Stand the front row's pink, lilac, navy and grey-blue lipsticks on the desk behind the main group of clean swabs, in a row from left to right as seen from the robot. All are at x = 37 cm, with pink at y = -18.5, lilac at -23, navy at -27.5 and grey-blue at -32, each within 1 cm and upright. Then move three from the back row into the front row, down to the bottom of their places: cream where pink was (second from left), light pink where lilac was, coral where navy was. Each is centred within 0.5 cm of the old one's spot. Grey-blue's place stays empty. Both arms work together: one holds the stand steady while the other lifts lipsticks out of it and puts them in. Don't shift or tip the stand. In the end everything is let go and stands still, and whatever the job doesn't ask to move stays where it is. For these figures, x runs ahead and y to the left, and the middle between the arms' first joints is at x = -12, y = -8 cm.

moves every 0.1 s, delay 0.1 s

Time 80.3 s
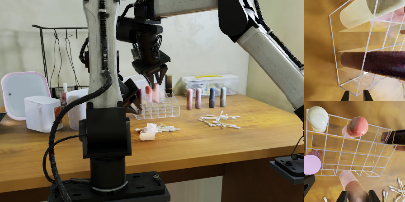C513 R503538482517588544585465538024 L489557476551567553575435509015

R500501500
R500501502501500500500
R500503502
R500505502
R499508502
R499510501
R499512501500500499500
R498512502
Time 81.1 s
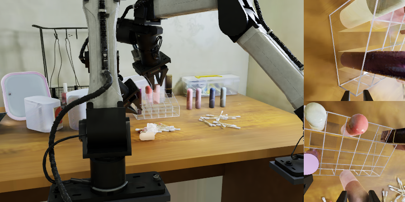C513 R503539482518588544585464538024 L489557476551567553575435509015

R497509502
R497507502
R497505502
R498505503
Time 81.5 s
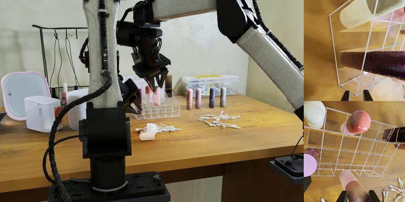C513 R504540482519588543584463539024 L489557476551567553575435509015

R498505503
R498505503
R497503502
R497501502
R497501502
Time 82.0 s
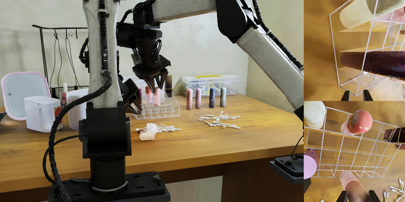C513 R504541482519588543584463538024 L489557476551567553575435509015

R497501502
R497501501
R497501501
R498501501
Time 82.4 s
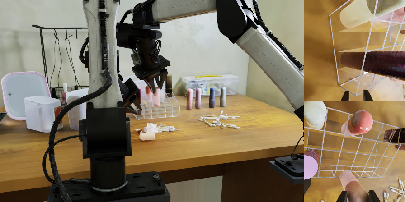C513 R503541482519588544584462538024 L489557476551567553575435509015

hold
hold
hold
R502501499
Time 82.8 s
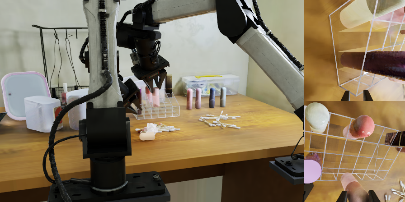C513 R502541483518587546585463538024 L489557476551567553575435509015

R502501498
R503500498
R504498498
R504498497
